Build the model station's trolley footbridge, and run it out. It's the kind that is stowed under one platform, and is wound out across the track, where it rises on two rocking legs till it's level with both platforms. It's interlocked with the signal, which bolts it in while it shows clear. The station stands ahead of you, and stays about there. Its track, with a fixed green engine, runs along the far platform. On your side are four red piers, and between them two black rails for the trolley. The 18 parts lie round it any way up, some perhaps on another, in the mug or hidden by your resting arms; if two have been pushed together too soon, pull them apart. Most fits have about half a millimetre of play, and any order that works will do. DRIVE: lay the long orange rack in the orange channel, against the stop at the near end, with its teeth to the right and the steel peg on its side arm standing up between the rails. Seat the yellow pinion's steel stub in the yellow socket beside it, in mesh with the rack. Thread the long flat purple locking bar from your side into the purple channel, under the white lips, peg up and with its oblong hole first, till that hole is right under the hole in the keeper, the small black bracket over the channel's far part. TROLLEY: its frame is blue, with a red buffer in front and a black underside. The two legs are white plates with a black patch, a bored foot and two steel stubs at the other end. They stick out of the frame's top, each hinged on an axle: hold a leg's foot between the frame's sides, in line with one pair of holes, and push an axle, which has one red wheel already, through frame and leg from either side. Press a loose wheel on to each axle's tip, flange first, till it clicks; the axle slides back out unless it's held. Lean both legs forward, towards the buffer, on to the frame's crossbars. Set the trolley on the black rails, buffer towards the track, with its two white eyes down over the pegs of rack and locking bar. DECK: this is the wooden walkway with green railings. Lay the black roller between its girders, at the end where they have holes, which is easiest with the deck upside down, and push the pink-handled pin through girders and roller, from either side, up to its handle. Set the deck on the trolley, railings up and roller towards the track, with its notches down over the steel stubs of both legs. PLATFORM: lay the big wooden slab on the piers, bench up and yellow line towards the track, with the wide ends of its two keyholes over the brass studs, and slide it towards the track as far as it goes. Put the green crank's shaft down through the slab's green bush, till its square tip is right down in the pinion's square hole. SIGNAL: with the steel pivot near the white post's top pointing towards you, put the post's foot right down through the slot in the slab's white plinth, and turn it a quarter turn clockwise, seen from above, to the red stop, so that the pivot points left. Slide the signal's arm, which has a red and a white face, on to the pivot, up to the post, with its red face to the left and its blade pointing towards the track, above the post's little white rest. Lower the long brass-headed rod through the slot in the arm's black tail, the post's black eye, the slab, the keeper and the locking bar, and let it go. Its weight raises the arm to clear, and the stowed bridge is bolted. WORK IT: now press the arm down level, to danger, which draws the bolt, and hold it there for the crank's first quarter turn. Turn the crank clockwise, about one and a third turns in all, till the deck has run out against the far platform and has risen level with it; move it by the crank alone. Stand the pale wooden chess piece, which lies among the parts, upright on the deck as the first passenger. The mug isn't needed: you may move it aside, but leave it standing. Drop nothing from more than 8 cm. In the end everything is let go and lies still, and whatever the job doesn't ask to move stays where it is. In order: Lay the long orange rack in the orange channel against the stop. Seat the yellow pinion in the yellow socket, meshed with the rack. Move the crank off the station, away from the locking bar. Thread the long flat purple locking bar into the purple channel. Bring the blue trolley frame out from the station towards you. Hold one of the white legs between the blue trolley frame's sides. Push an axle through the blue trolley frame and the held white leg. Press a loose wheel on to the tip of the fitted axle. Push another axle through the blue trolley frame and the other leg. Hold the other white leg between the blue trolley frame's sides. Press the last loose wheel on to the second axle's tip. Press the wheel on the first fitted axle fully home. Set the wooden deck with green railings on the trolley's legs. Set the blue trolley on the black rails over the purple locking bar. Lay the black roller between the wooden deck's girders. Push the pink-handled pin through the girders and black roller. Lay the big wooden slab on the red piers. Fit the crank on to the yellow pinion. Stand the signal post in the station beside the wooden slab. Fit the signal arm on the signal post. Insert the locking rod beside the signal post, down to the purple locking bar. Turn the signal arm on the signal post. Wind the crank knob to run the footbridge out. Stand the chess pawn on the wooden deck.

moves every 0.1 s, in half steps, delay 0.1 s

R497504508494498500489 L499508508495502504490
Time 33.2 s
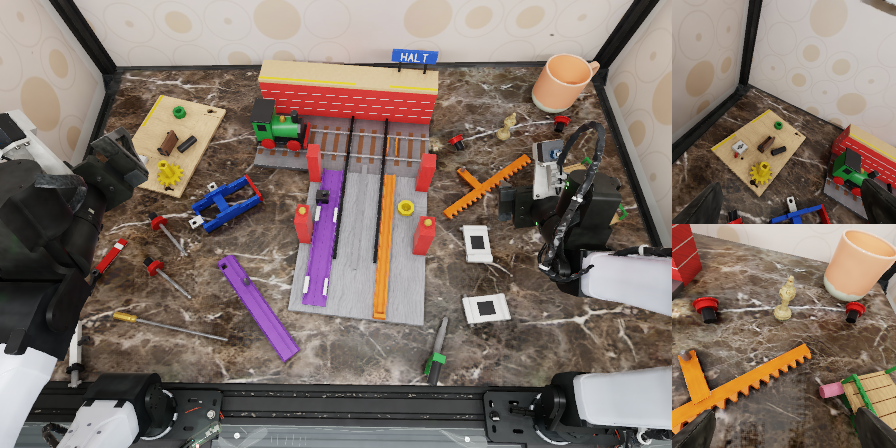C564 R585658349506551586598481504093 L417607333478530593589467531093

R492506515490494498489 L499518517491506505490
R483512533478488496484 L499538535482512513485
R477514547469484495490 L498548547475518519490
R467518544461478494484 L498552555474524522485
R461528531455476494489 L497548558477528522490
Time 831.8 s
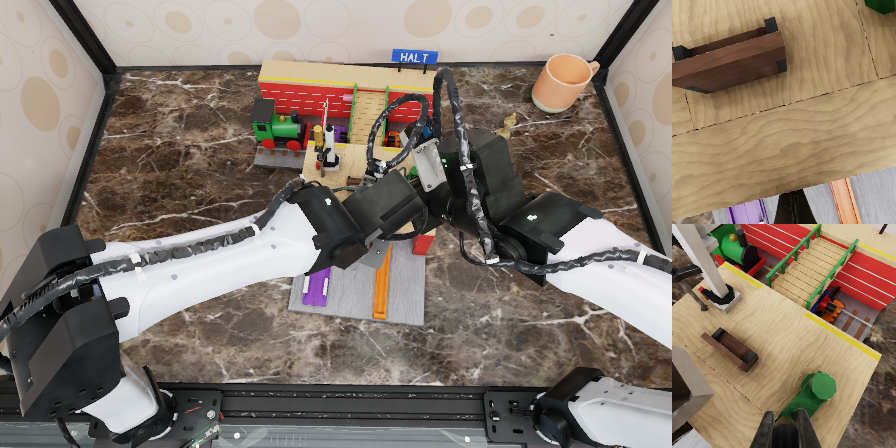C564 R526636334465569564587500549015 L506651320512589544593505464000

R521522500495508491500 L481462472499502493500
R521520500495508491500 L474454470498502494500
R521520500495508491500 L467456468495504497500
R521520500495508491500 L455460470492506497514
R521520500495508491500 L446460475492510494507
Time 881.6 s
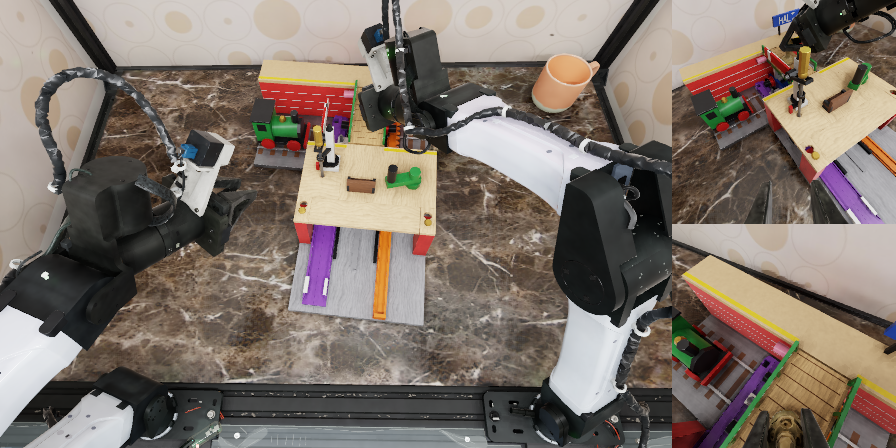C564 R512638382464562569589500546022 L465620325554548569578503438026

R500506500
R500506500
R499506498
R500506497
R500506497
R500506497
R500506497
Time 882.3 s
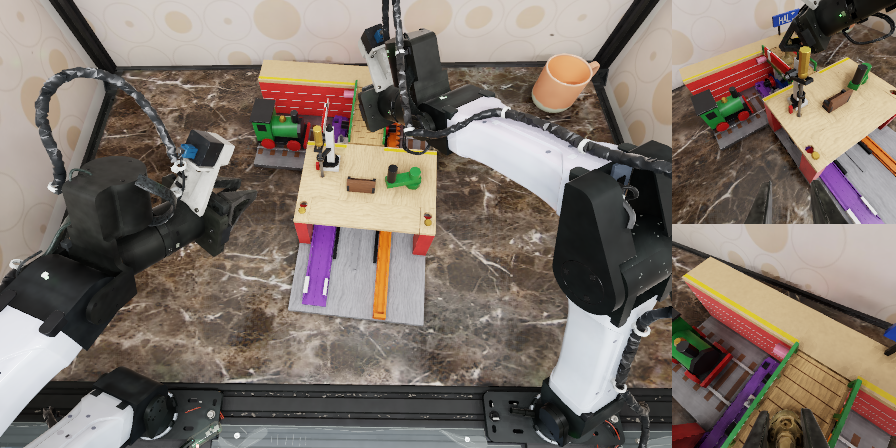C564 R512638382463562570589500546022 L465620325554548569578503438026

R500506497
R500506497
R500506497
R500506497
R500506497
R500504497
R500504497
R500504497
R502504499
R502506499
R502504499
R502504499
R502504499
R500504497
R502504499
R502504499
R502506499
R500504497499500498514
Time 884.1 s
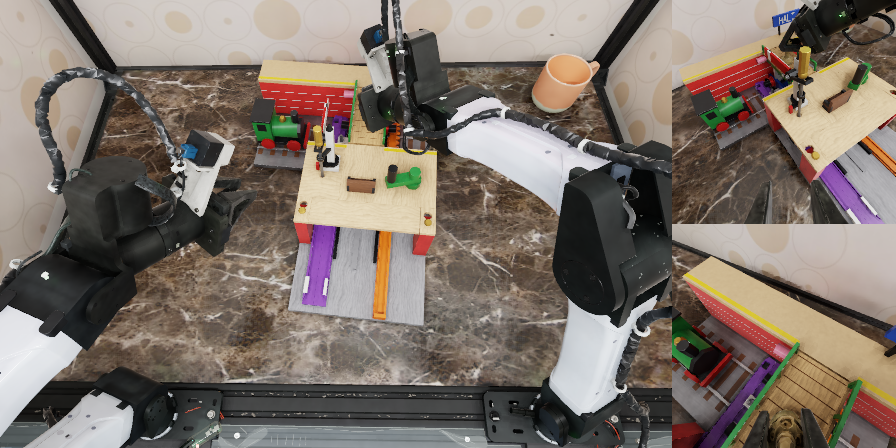C564 R512638382463562570588499547022 L465620325554548569578503438026

R502504499499500498508
R502504499
hold
hold
hold
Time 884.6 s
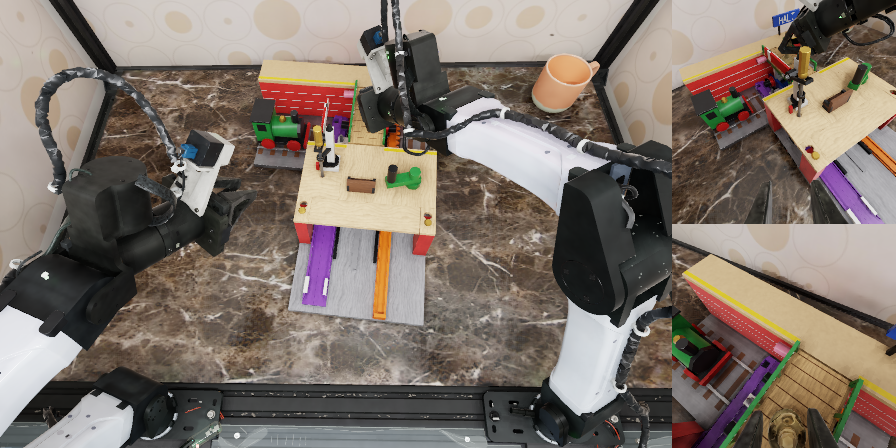C564 R512639382463562569588499547030 L465620325554548569578503438026

hold
R502500499498502501511
R500502500498500501511
R500500500500500500507
hold
hold
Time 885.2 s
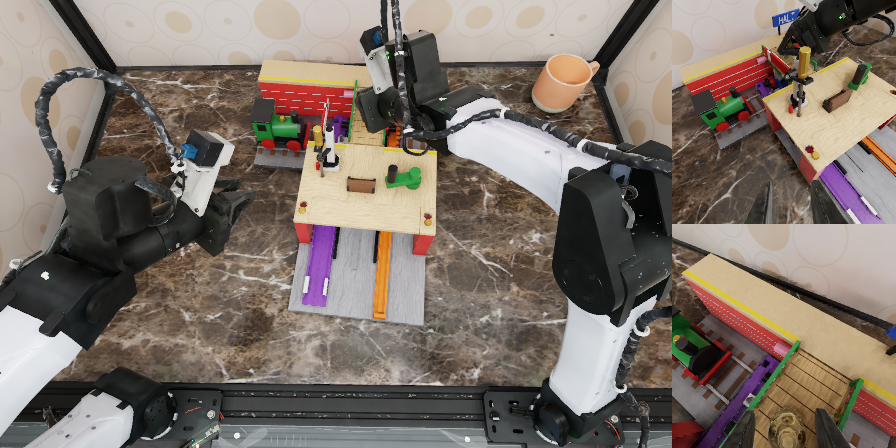C564 R512639382464562569588499547041 L465620325554548569578503438026

hold
R500500500500500500511
R500500500500502500511
R500500500500502500506
hold
hold
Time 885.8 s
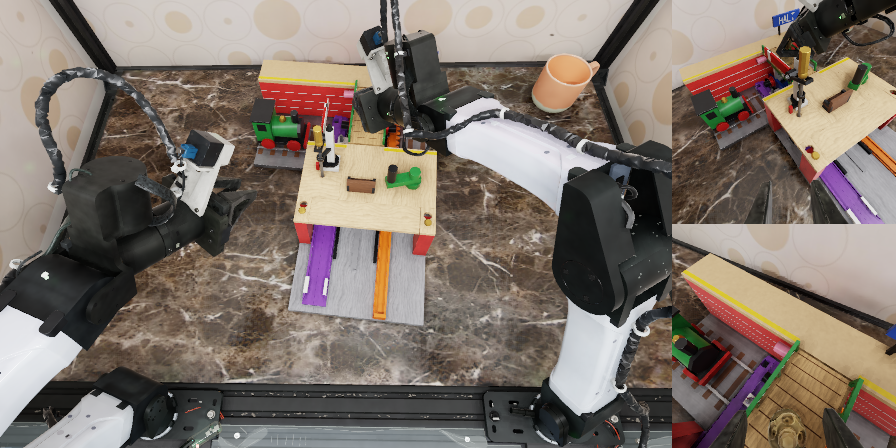C564 R512639382464562569588499547051 L465620325554548569578503438026

hold
R505494493
R508490488
R515476474
R520452465
R523424459504500505500
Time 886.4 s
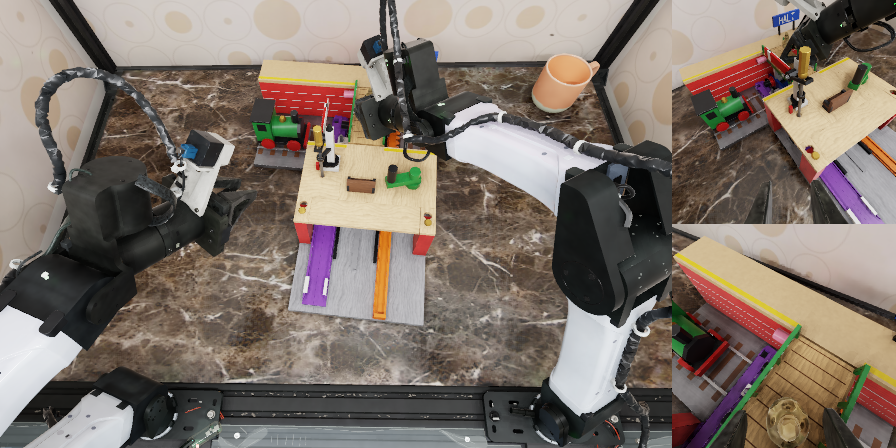C564 R513642379465565567588499547051 L465620325554548569578503438026

R524410455507500505500
R531406457507498505500
R541412456504496505500
R559424455501490502500
R569436451500486500500
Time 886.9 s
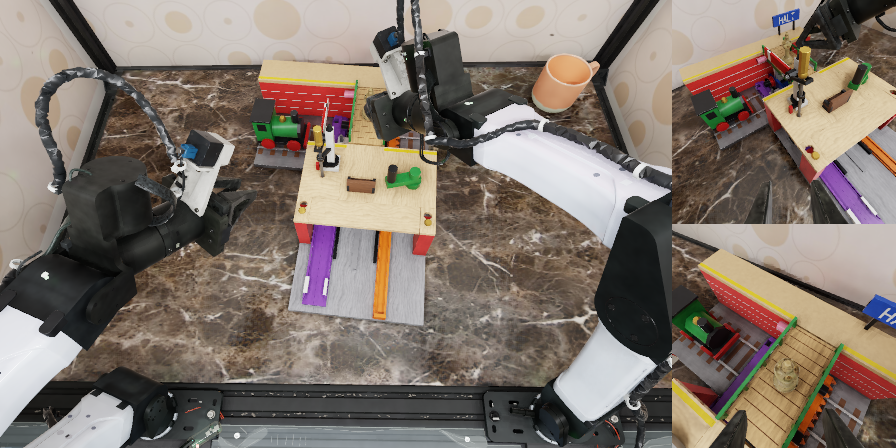C564 R518630371464564568588499548051 L465620325554548569578503438026

R573448453500484500500
R568452447500480500500
R560452440500476503500
R558452436501476504500
R551452434504476505500
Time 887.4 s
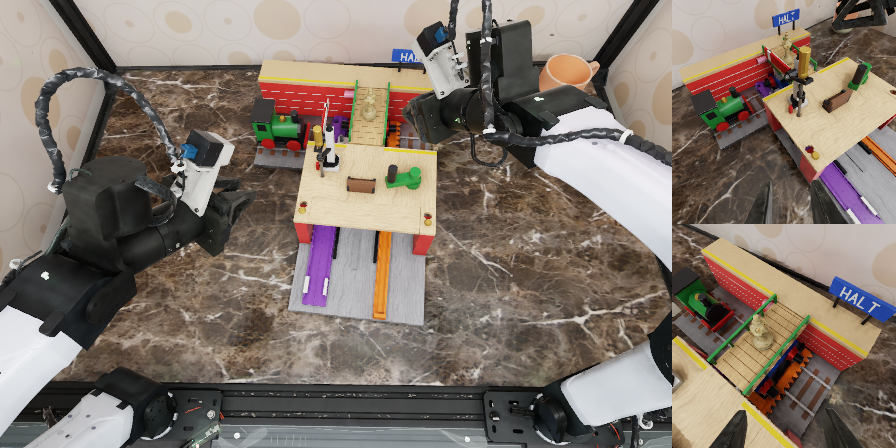C564 R534624363460566564585499553051 L465620325554548569578503438026

R538458438504476505500
R528462444504478505500
R522468452504480505500
R519470457504484505500
R512472465504486505500
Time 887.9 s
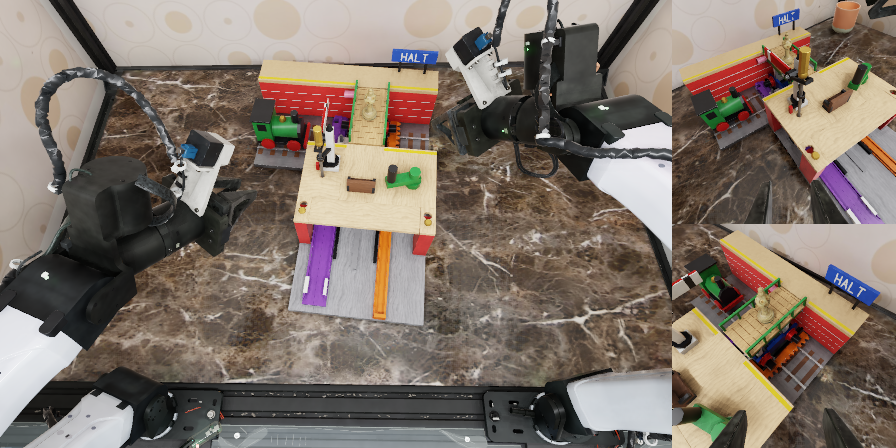C564 R542621355455566560580500560051 L465620325554548569578503438026

R508472469504488505500
R508472472505490506500
R508474472505490506500
R510472472505492506500
R509470474505492506500
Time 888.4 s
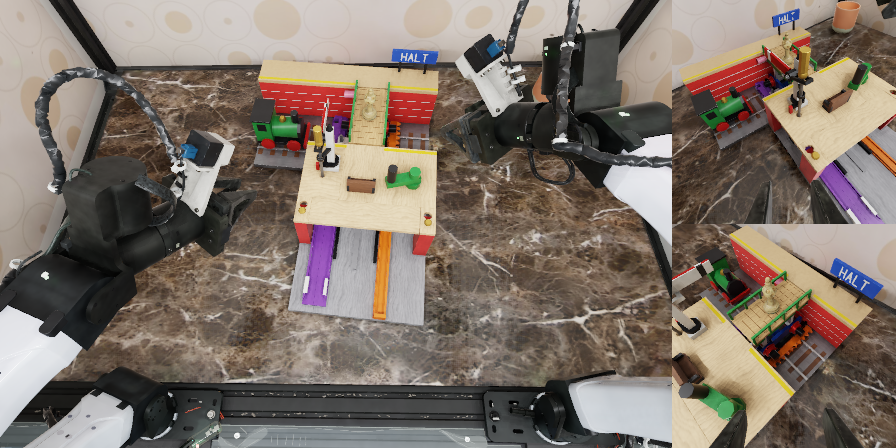C564 R544620351452566558578501563051 L465620325554548569578503438026

R507470475505492506500
R503472479504492505500
R501474483504494505500
R499476487504494505500
R501474489507494505500
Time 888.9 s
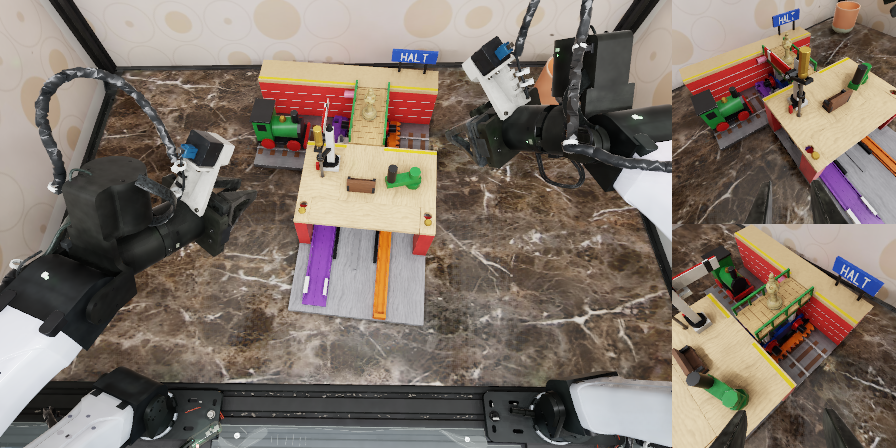C564 R545620350451566557576501564051 L465620325554548569578503438026

R499474490507496505500
R499474490507496505500
R499474490507496505500
R499472490507496505500
R499472490507496505500
R499472490507496505500
R499472490507496505500
R499472490507496505500
R499476490505496503500
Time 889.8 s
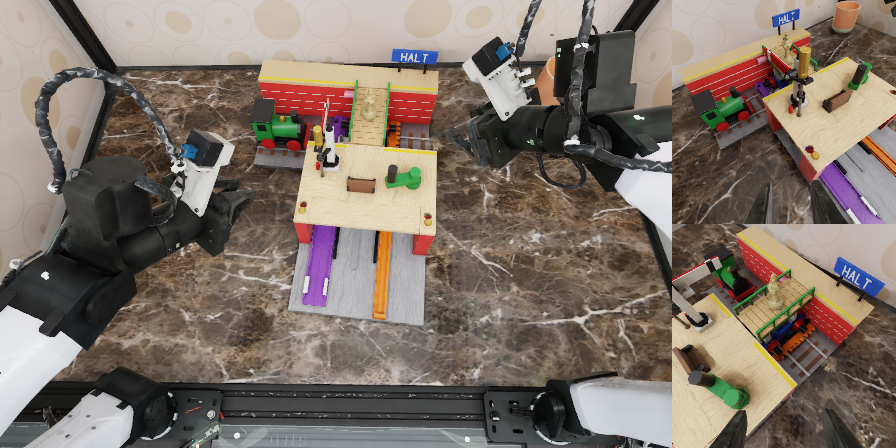C564 R545619349450564558576501565051 L465620325554548569578503438026

R500484494
R500496497
hold
hold
hold
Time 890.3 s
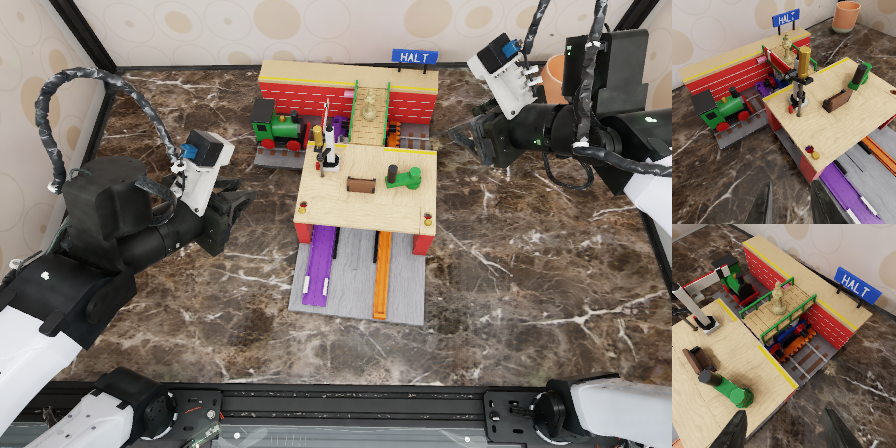C564 R545617348448563558575501566051 L465620325554548569578503438026

hold
hold
hold
hold
hold
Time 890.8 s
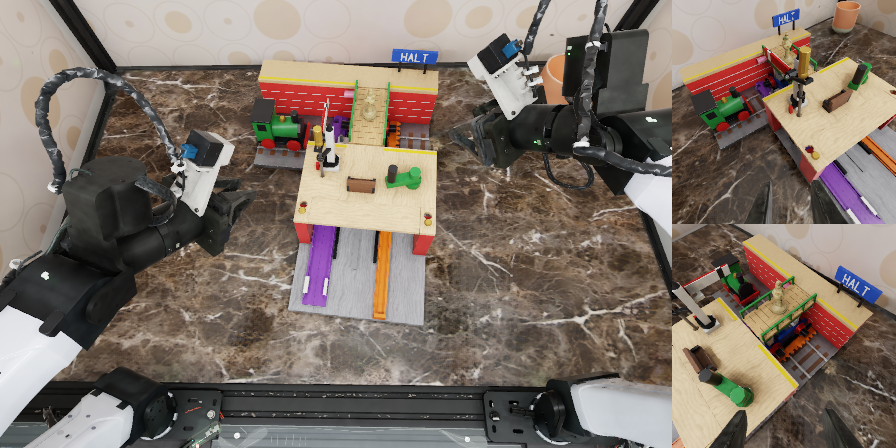C564 R545617348448563558575501566051 L465620325554548569578503438026

hold
hold
hold
hold
hold
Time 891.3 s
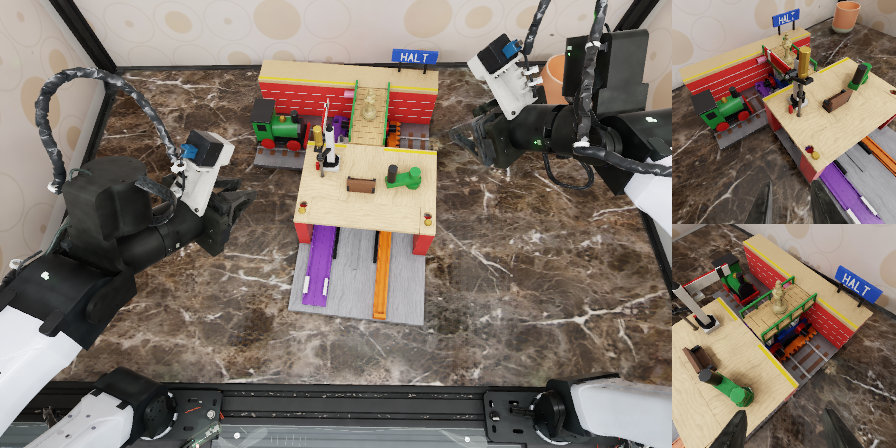C564 R545617348448563558575501566051 L465620325554548569578503438026

done
